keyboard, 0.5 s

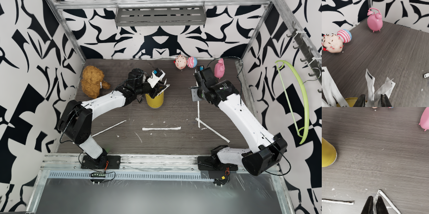R 165 672 470, -5 81 59, 99 -3 13, 5. L -6 724 553, 78 42 45, 49 2 -87, 20. Camera 917, -2 86 50, 100 2 0

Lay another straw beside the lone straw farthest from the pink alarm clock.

R> d23 f63 s6 k15 q13 l9 x1 L> f1 x16
